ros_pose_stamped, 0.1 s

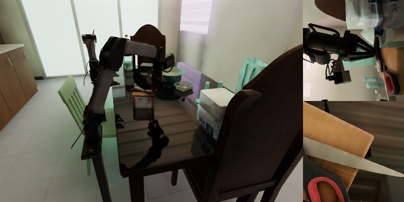R 364 -99 112, 0 26 -97, 99 12 4, 21. L 151 9 168, 75 -66 -1, 1 3 -100, 50. Camera 124 -916 501, 22 85 -47, 97 -26 0
right_pose: {position: {x: 0.3641, y: -0.0994, z: 0.1123}, orientation: {x: -0.656, y: -0.743, z: -0.100, w: 0.086}}
right_gripper: {position: 0.0208}
left_pose: {position: {x: 0.1509, y: 0.0091, z: 0.1678}, orientation: {x: -0.286, y: 0.652, z: -0.636, w: 0.299}}
left_gripper: {position: 0.0502}

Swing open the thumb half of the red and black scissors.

right_pose: {position: {x: 0.3529, y: -0.1031, z: 0.1611}, orientation: {x: -0.653, y: -0.743, z: -0.117, w: 0.088}}
right_gripper: {position: 0.0206}
left_pose: {position: {x: 0.1509, y: 0.0091, z: 0.1676}, orientation: {x: -0.286, y: 0.652, z: -0.636, w: 0.299}}
left_gripper: {position: 0.0500}
